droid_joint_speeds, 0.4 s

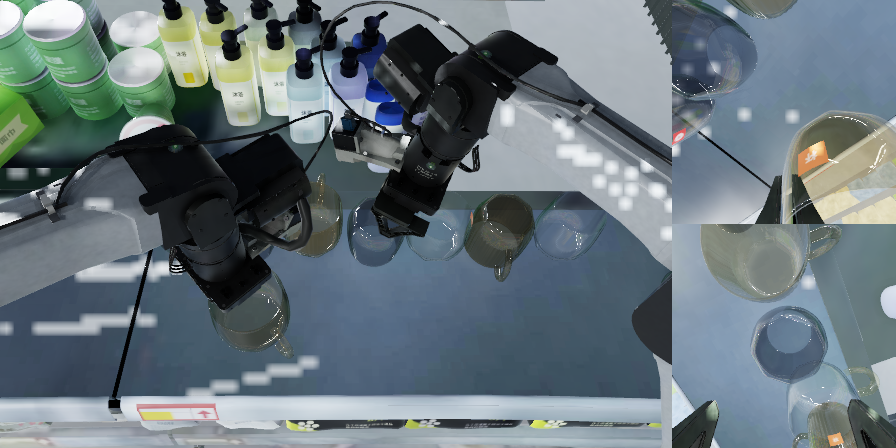R joints 38 125 121 -76 -8 -27, 346 -99 145, 5 21 -98, 91 -40 -4, 92. L joints -53 111 99 -77 -7 -5, 239 114 138, 11 5 -99, -74 -66 -11, 9. Camera -6 -1 709, 49 -2 -87, -1 -100 2

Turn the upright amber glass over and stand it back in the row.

[0.00, -0.03, -0.20, 0.16, 0.00, 0.00, 0.00, 0.32, -0.43, -0.43, 0.01, 0.05, 0.51, 1.00]
